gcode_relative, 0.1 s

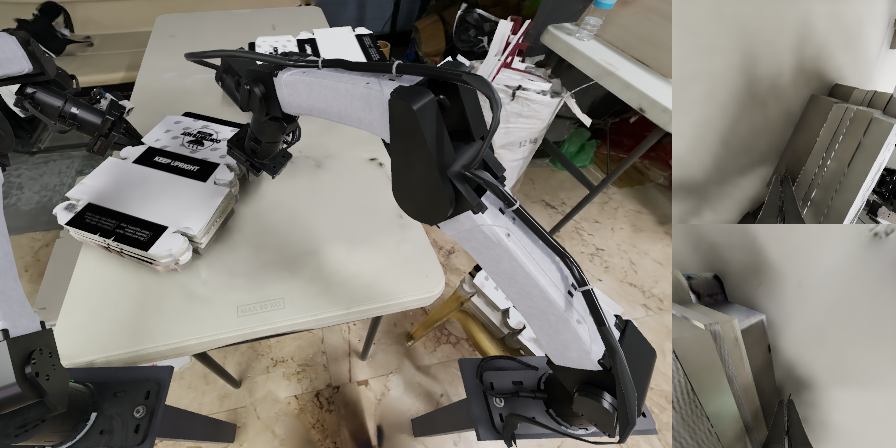R 405 141 19, 18 38 -91, -42 -80 -42, 0. L 487 372 23, 16 -66 -73, 19 -71 68, 0. Camera -44 -9 460, 59 -3 -81, -3 -100 2

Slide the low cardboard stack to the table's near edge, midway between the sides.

G4 P0
